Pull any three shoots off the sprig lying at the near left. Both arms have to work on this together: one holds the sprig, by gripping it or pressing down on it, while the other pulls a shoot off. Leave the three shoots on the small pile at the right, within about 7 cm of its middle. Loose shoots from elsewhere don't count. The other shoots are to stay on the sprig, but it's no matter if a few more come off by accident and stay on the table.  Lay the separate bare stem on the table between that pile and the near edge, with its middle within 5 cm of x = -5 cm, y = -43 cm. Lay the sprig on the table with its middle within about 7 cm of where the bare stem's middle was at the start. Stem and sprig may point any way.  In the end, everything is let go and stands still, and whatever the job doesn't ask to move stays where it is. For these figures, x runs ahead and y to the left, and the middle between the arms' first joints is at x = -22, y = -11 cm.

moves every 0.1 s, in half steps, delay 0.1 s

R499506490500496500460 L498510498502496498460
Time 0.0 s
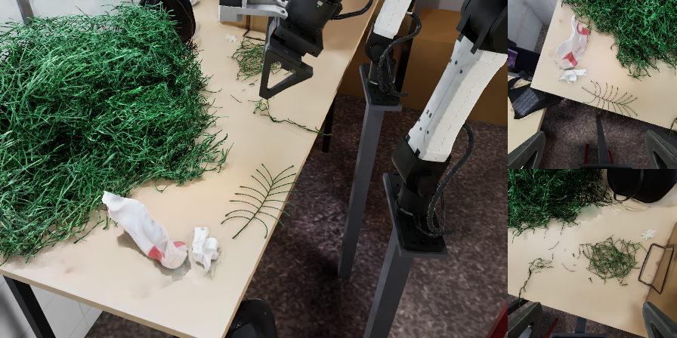C541 R518587545453588500504502600094 L507586403455589501508503600094

R499512478500494500460 L496520496502490496460
R500530448500486500460 L489548493505480489460
R499540420500480500460 L483568490507468487477
R499550385500474504468 L472600487510456483487
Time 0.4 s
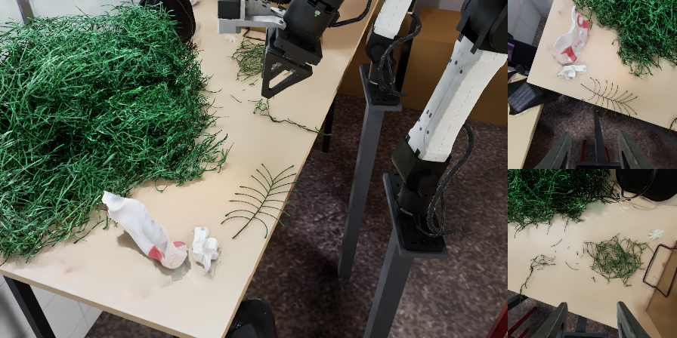C541 R517590542455589497500503600046 L507589403458591501505501600045

R495556370501474506487 L464622484510448481500
R492566356501470506500 L455642479512438479500
R487570354501470508500 L451650475512434479500
R481570355499470508500 L451646477512430479500
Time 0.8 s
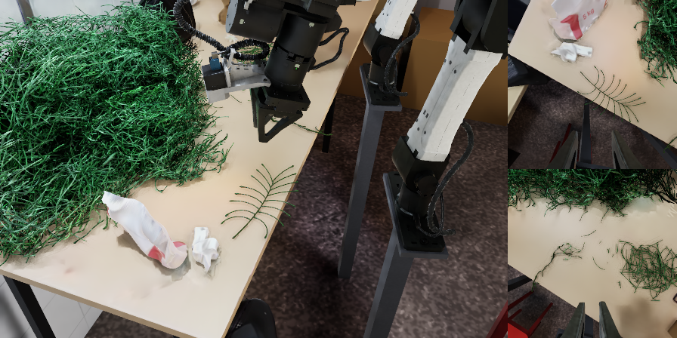C541 R519602520460591487477503597014 L506609402473596498483497599032

R479570351497468508500 L453642479510428479500
R473574348497466506500 L464622482510428481500
R474582344499464506500 L472608485510428479500
R476586344497462506500 L485586490508434481500
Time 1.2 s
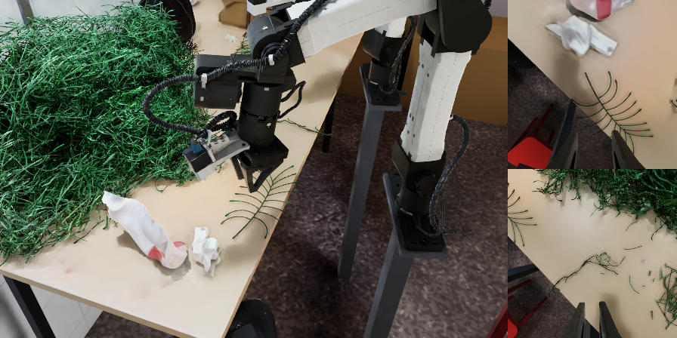C541 R518616493466591478450503587014 L502635400492600499448497586032

R476586344497462506500 L493574493508440479500
R476584362494464505500 L499556494506450483500
R480584375494464505500 L502546496506458485500
R483570405493466505500 L504530496505470489500
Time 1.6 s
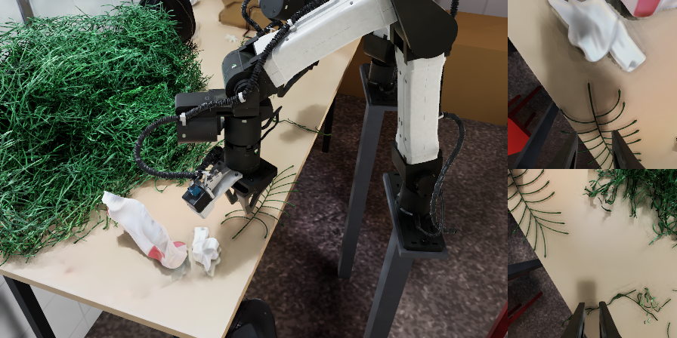C541 R516633471473592473433502575014 L500646401501600501428500569032

R489562423493466505500 L504522496503480494500
R493550442493470505500 L504512496504488496500
R499548456494474503500 L506510497503492494500
R504538467496482500500 L510510497503494494500
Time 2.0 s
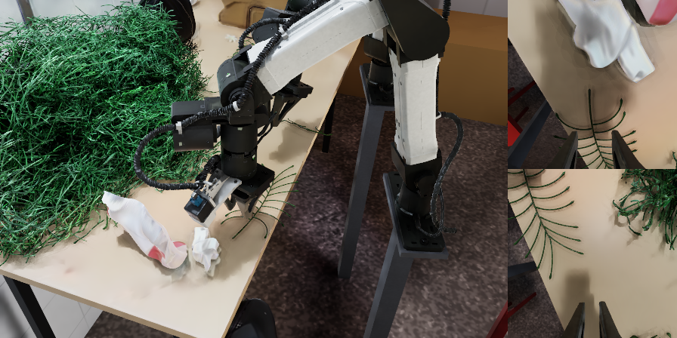C541 R513641462475591468425502566014 L499649401502600501423500563032

R505530475496486498500 L512510497503494492500
R508520481498490498500 L512508497503494494500
R509516487498492498500 L512508497503494494500
R511514491500494498500 L510506499501496494500
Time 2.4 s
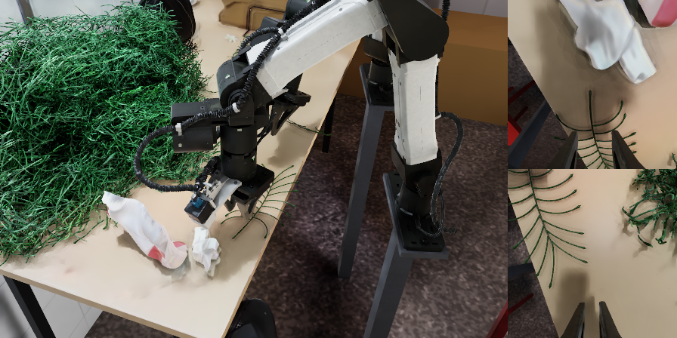C541 R512645459475591466421502562014 L499649401502600501422501563032

R511514491500494496500 L510506501501498494500
R513516492500494496500 L508504503
R513516492502494496500 L508500503
R511514495502496496500 L508498503
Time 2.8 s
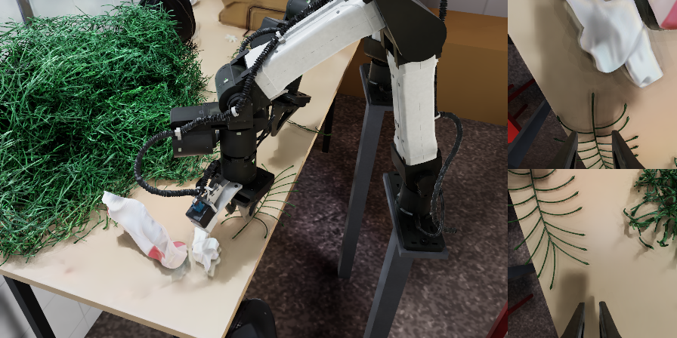C541 R512645458475590465421502561014 L500650400503600502421501561032

R508510497 L506498503
R504504500 L504498502
hold
hold
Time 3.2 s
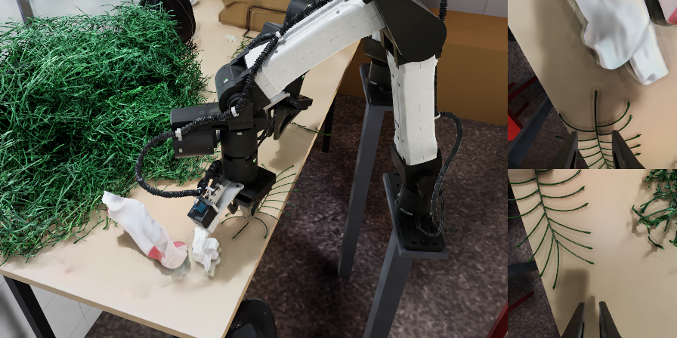C541 R513647457478591465420503560014 L501650401505600502421503561032

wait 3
L498510502
L500520504
L500534504
L500548504
L494548503
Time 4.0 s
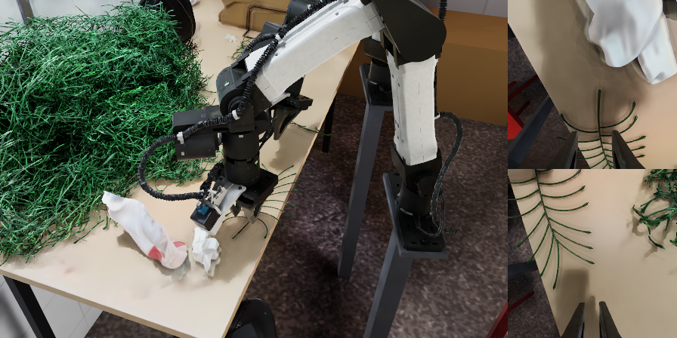C541 R513647457478591465420503560014 L502652401507600502421504561032

L488542501
L484528502499498508500
L484520502499498508500
L488514501499500506500
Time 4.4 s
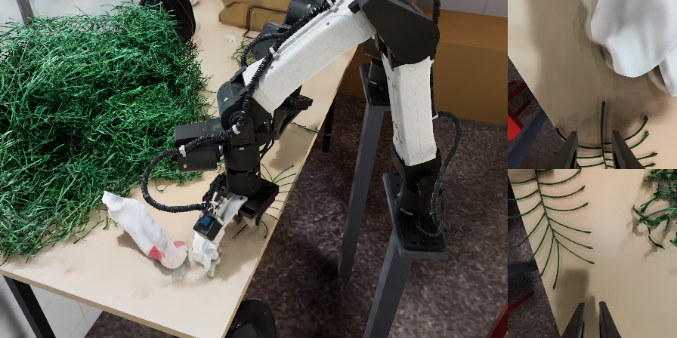C541 R513647457478591465420503560014 L503657401507600502421504561032

L490512501
L492512501
L494512503
L494512503
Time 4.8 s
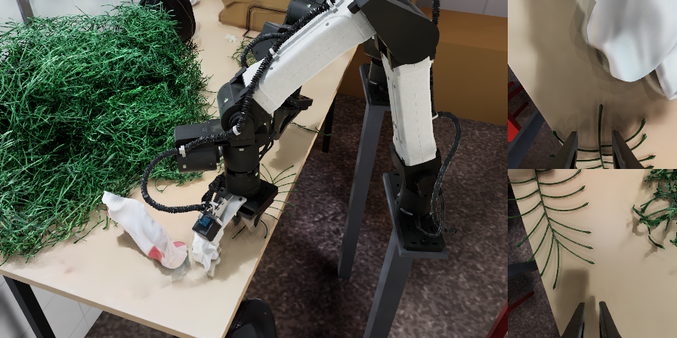C541 R513647457478591465420503560014 L502657401506600502420503560032

L494508501
L496506500
L496502500
hold
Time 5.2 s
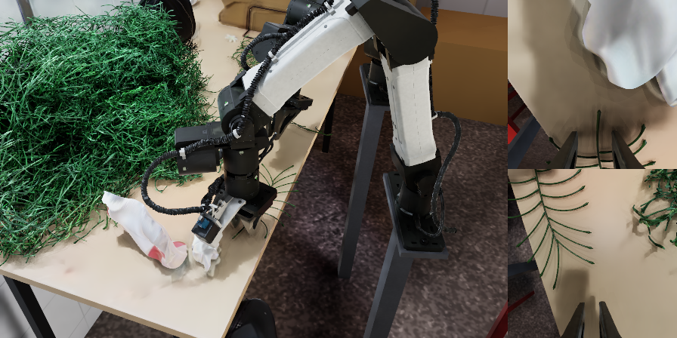C541 R513647457478591465420503560014 L501659401505600502420503560032

hold
L500500502500500500468
L500500502500500500468
L502500502500500498489
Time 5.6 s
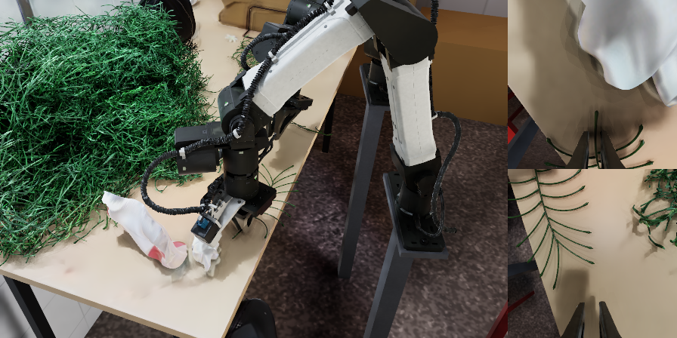C541 R513647457478591465420503560014 L501659401504600503420502560007

L504500500
L504500500
L504500500
L504494500
L504488500500498498498
L509478507500490498498
L512470515500482498498
L516470520500474498498
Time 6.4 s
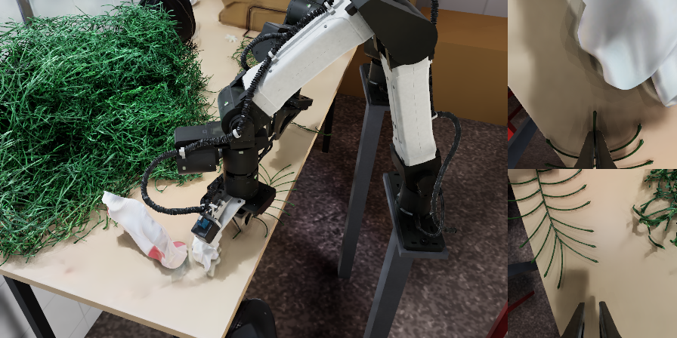C541 R513647457478591465420503560014 L501659401504600503420501559003

L519472524500468500498
L516474518500468502498
L514474513500472504498
L509474505500480504498
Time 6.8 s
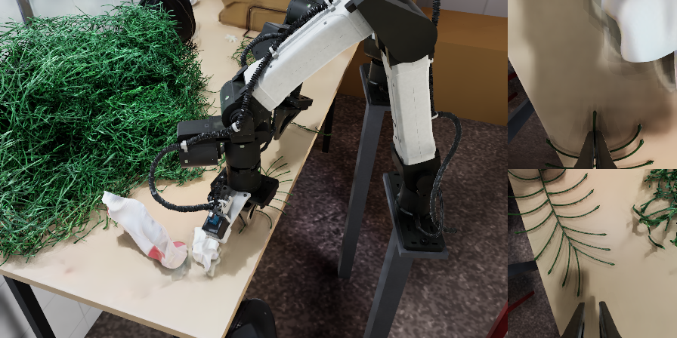C541 R513647457478591465420503560014 L503659406506600503412504548003

L506474501500488504498
L504474502500494504498
L504474502
L504474502
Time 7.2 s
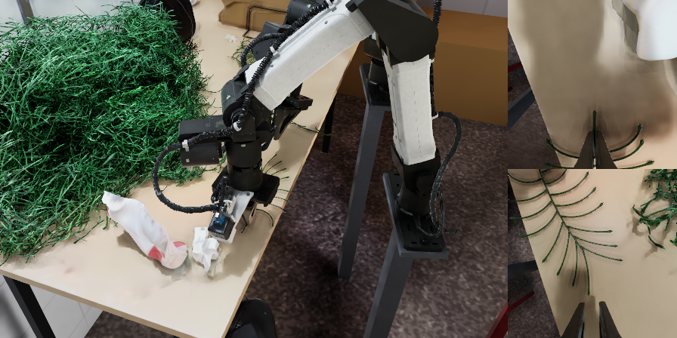C541 R513647457478591465420503560014 L503658406506600503409504542003

L502476500
L502484500
L502494500
hold
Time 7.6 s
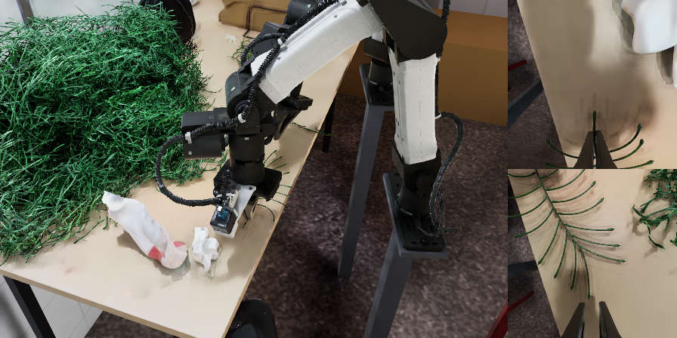C541 R513647457478591465420503560014 L504655406504600503409503541003

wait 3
R502512498
R503524494
R503538492
R499546488498498502500
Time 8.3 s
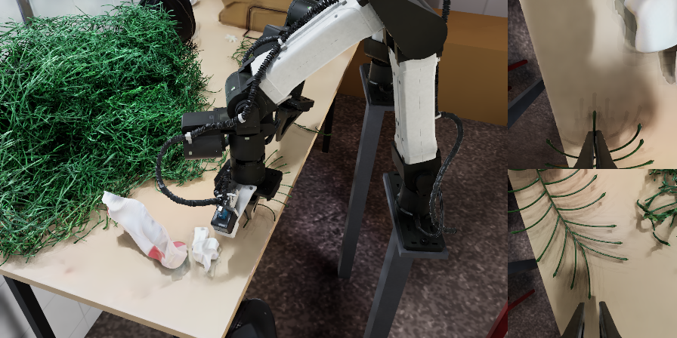C541 R514649458479592466419503559014 L504655406505600503409503541003

R492542487
R486532487494500505500
R484516486493500507500
R484508486493500507500
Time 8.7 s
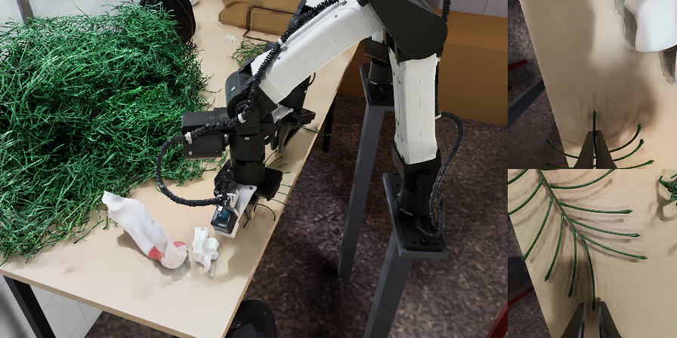C541 R516656458481592467419504559014 L504655406505600503409503541003

R486504487493500507500
R486502487494500505500
R489502491
R489500491
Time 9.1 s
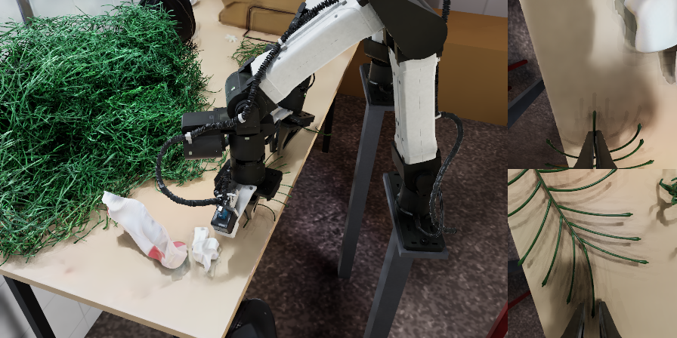C541 R515657458479592466419504559014 L504655406505600503409503541003

R489498491
R489498491
R491498491
R493498493
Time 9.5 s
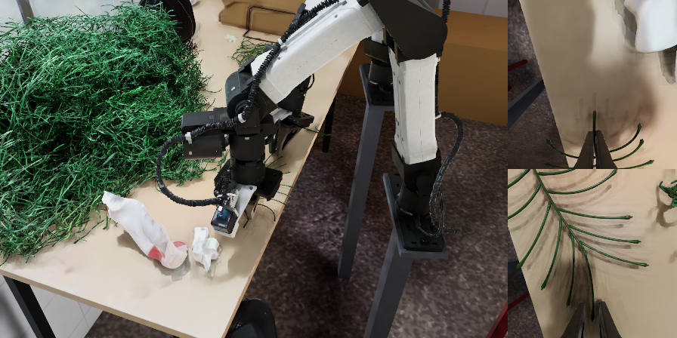C541 R515657457479591465419503559014 L504655406505600503409503541003

R496498496
R496496496
R498496498
hold
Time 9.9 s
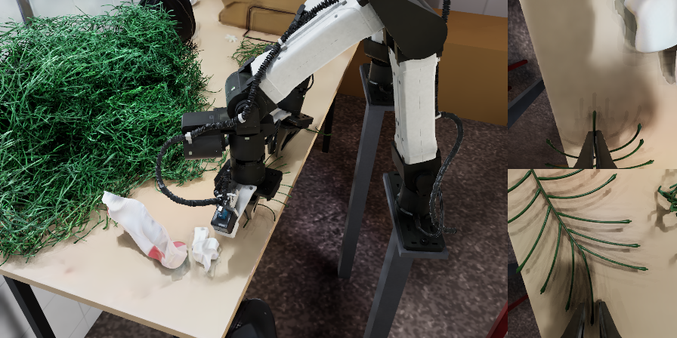C541 R514657457478591465419503559014 L504655406505600503409503541003

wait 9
R498498498500500500487
R498498498500500500487
hold
hold
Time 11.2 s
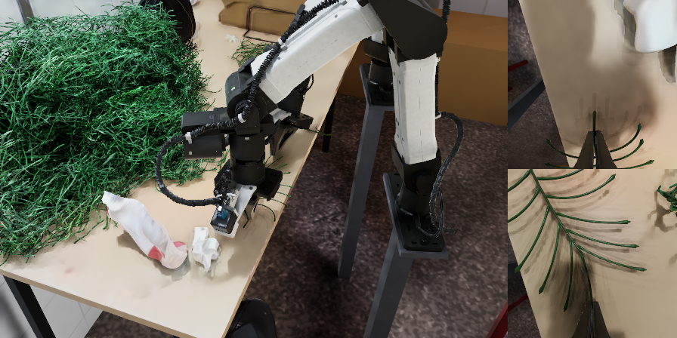C541 R514657457478591465419503559002 L504655406505600503409503542003

hold
hold
R503496506
R506496515
R511494525
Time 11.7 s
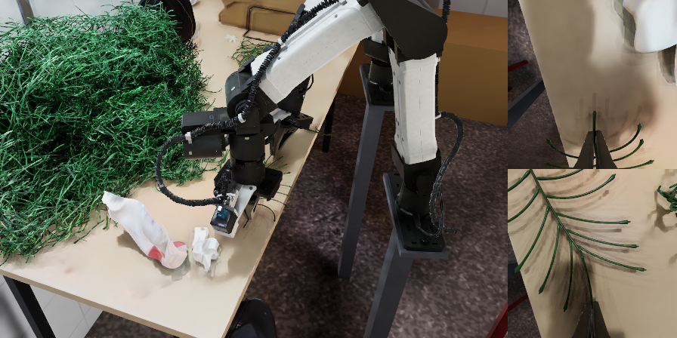C541 R514657457478591465419503559002 L504655406505600503409503542003

R518492534
R523488546
R526484553
R525466564
R525450576
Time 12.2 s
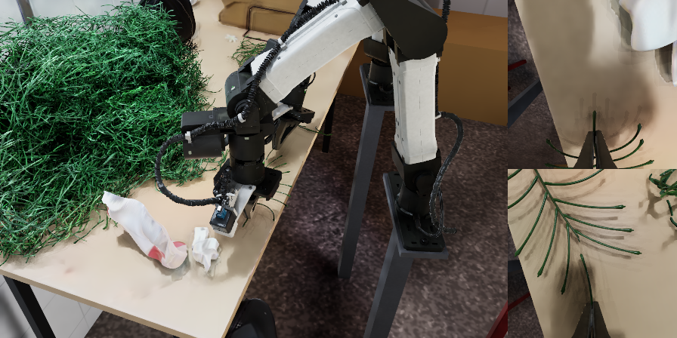C541 R515656461478591464419504559002 L504655407504600504409502542003

R520436600
R517432617
R517452651507496495499
R522474677509494493499
